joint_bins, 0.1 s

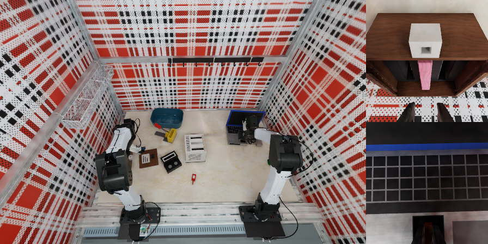R joints -3 112 70 -17 2 1, 467 -335 33, 52 -5 -85, -8 -100 1, 7. L joints 11 97 74 -65 -31 93, 289 443 122, -5 50 -86, -99 -12 -2, 24. Camera -138 87 896, 65 -1 -76, -1 -100 0

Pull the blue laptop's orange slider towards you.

128 127 126 129 128 128 0 128 128 128 128 128 128 64
